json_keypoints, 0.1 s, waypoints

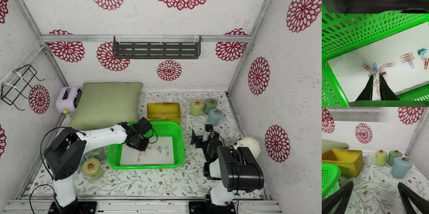R 352 -299 116, 98 8 -17, 8 -100 0, 93. L 299 23 48, 28 -12 -95, -35 -94 2, 15. Camera -143 -77 861, 67 0 -75, 0 -100 1
{"right": {"points": [234.0, -307.9, 136.6, 347.5, -242.3, 116.0, 356.3, -355.4, 116.1]}, "left": {"points": [265.8, 38.0, 162.2, 292.8, 6.6, 48.2, 305.3, 39.8, 47.5]}}

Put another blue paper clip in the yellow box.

{"right": {"points": [234.1, -307.9, 136.6, 347.6, -242.3, 116.0, 356.3, -355.3, 116.1]}, "left": {"points": [264.9, 37.4, 155.0, 293.2, 7.1, 41.1, 305.6, 39.0, 40.8]}}
